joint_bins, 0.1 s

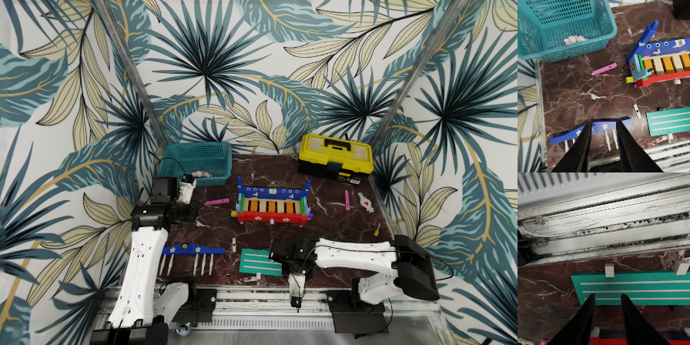R joints 72 86 54 -58 2 -101, 80 -78 69, 2 -1 -100, 13 99 -1, 38. L joints 4 57 64 -62 8 12, 252 294 236, 56 -11 -82, -19 -98 0, 34. Camera -114 68 893, 63 -1 -78, 0 -100 2

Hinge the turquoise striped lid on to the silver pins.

130 128 128 129 127 128 105 128 128 128 128 128 128 94
